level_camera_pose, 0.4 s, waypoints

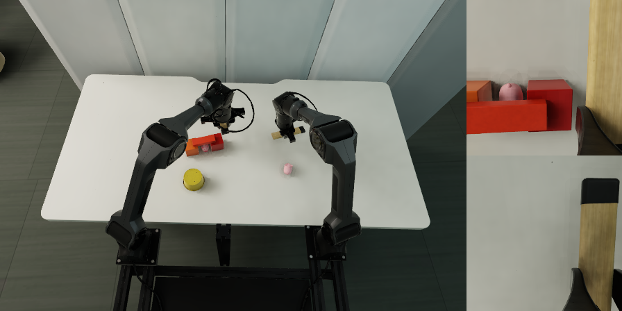R 220 949 605, 18 98 7, 30 1 -95, 28. L -21 906 610, 2 99 14, 97 -5 24, 28. Camera 1021, 2 88 47, 100 -2 0
R555737401518598507530501405028 L495726403502599514597495524028

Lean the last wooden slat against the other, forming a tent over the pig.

R561732388476597506509509401016 L513730388532594490584476548016
